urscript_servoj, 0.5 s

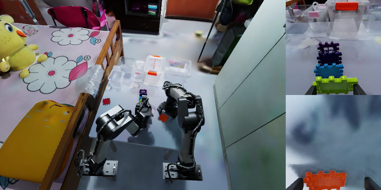R joints 9 120 82 -65 -8 41, 322 -155 16, -24 10 -97, -54 -84 5, 81. L joints -45 119 42 56 -41 -12, 399 -7 59, 96 -3 -27, -4 -100 -3, 48. Camera -124 -16 934, 55 2 -83, 4 -100 0
servoj([0.1603, 2.0904, 1.4358, -1.1387, -0.1406, 0.7136]) # right
rq_move(35) # right
servoj([-0.7779, 2.0756, 0.7354, 0.9821, -0.7133, -0.2058]) # left
rq_move(124) # left

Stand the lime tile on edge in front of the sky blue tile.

servoj([0.1651, 2.1148, 1.4653, -1.1525, -0.1892, 0.6890]) # right
rq_move(34) # right
servoj([-0.7596, 2.1566, 0.7439, 1.0323, -0.7182, -0.2651]) # left
rq_move(154) # left
